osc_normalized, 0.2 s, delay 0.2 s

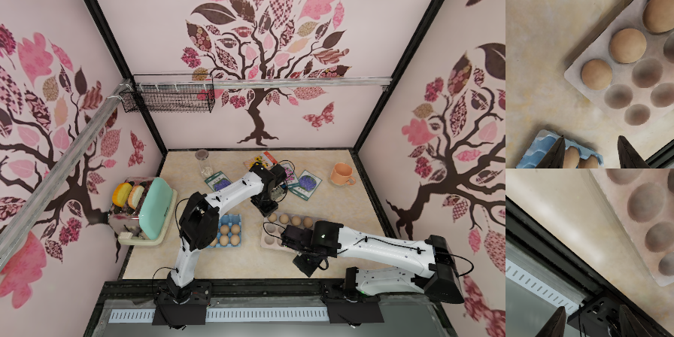R 68 -138 125, 0 0 -100, 70 -71 0, 49. L 278 -2 118, 1 -7 -100, -81 -58 3, 49. Camera -131 43 888, 64 0 -77, -1 -100 -1

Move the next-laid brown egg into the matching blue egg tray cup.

[-0.009, 0.001, -0.006, 0.007, 0.011, -0.004, -0.05, 0.009, -0.033, -0.031, 0.003, 0.006, -0.001, -0.03]
